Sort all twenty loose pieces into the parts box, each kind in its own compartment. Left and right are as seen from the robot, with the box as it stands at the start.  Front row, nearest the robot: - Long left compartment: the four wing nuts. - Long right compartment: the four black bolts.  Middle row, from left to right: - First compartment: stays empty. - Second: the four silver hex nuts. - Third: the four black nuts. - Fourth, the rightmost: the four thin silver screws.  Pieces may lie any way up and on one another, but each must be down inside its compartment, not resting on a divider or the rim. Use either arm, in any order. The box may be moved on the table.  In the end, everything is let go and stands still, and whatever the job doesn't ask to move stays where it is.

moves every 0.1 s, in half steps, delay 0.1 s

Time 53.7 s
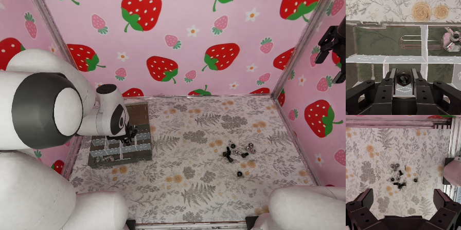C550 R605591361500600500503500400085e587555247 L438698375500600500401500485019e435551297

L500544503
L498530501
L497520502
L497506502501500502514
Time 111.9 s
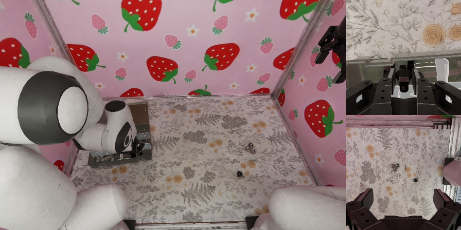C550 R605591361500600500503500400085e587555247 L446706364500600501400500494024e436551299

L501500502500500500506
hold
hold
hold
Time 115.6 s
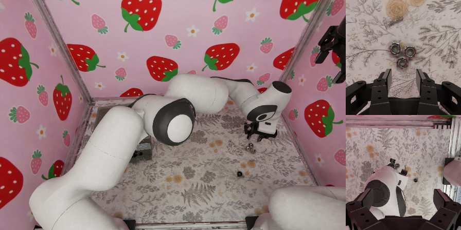C550 R605591361500600500503500400085e587555247 L592702379500600501404500530036e487601333

L501500494
L502500496
L502500496
L502500496
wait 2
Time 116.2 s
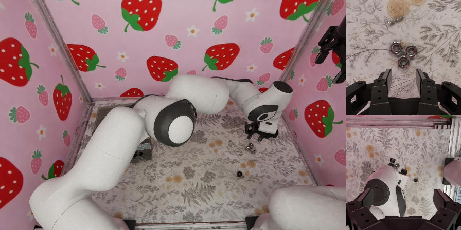C550 R605591361500600500503500400085e587555247 L592702379500600501405500530036e487602333

hold
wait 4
L500514500500502500500
L500530500
L502550499
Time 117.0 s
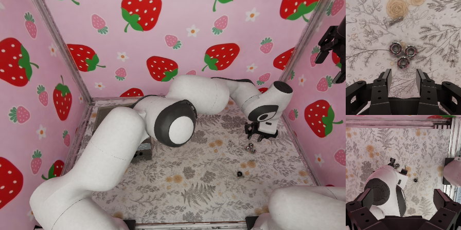C550 R605591361500600500503500400085e587555247 L592703379499600501405499531036e488603333

L503556500
L504544502
L504532502
L504516502
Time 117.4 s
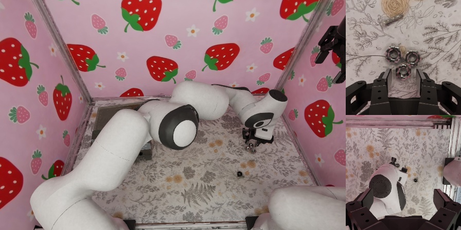C550 R605591361500600500503500400085e587555247 L592713378499600500405499531036e489607334

L503510500
L501504502499500498464
L501502502499500498464
L501502502499500498467
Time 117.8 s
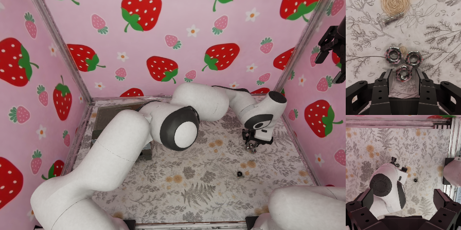C550 R605591361500600500503500400085e587555247 L592714378499600500405499531028e490608334

L503502500500500500476
L502504499500500500478
L502502499500500500478
L500502500500500500478
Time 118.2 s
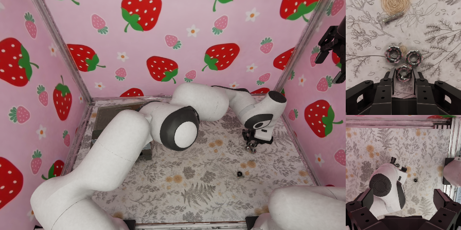C550 R605591361500600500503500400085e587555247 L592714379500600500405500531022e490608334

hold
L500490500
L500478500
L490442500
L480414500
L445410496498496501490
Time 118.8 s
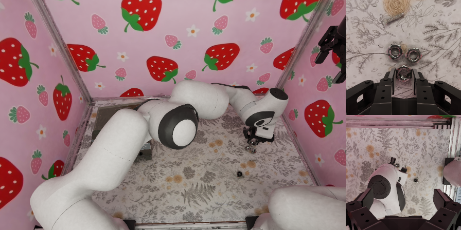C550 R605591361500600500503500400085e587555247 L592708379500600500405500531022e487604334

L420426492498492501490
L387460489499490498490
L372478485500492497490
L363494477500492500490
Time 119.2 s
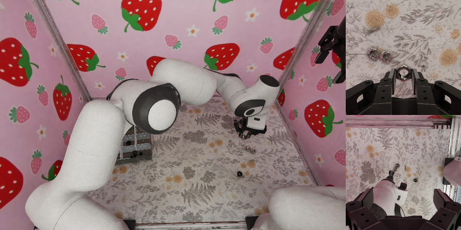C550 R605591361500600500503500400085e587555247 L574695378499600500404500526022e475586333

L368496476500490500490
L374494474502488499490
L371494474502490499490
L368496473500490500490
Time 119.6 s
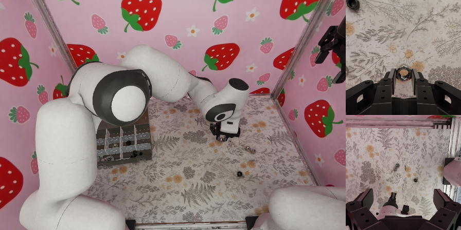C550 R605591361500600500503500400085e587555247 L547695374499600500402499519022e459569326

L369496475499490498490
L369496475500490497490
L369496475502490499490
L370496477500490500490
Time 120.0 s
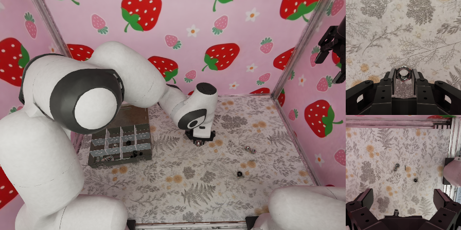C550 R605591361500600500503500400085e587555247 L520695369500600500401500512022e449558313

L370494479500490500490
L368496483502490499490
L369496485502490499490
L370496489502490499490
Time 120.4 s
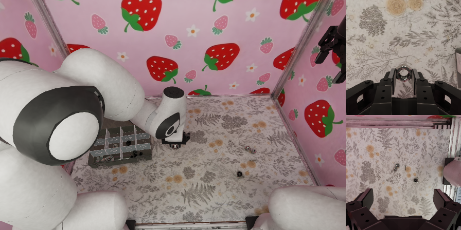C550 R605591361500600500503500400085e587555247 L493694365500600500400500505022e445551297

L369496498500490500490
L365498503500490500490
L368498506500490500490
L366496515502490499490
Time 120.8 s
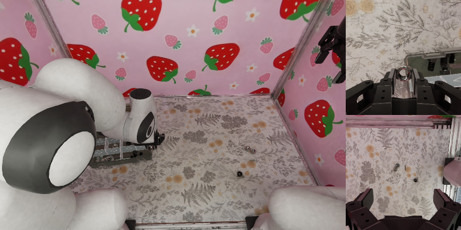C550 R605591361500600500503500400085e587555247 L465694365499600499400499497022e444549287

L366496520502490499490
L363498530502490499490
L363500534501492502490
L386506538500492500490
